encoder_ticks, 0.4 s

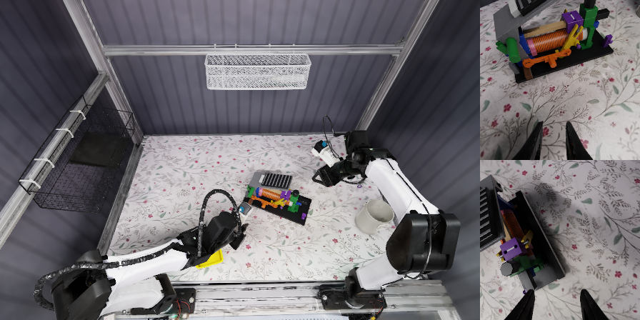R joints -1 89 76 -54 -23 -31, 361 -241 177, 37 39 -85, 59 -80 -11, 49. L joints -56 65 28 0 -11 -4, 213 45 110, 59 -54 -60, -70 -71 -5, 25. Camera -123 62 872, 63 -1 -78, -2 -100 0
2037,3059,2912,1439,1788,1697,49,1411,2793,2369,2053,1928,1997,25

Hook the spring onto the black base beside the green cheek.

1976,3099,2901,1479,1880,1829,34,1442,2728,2413,1935,1982,1998,24
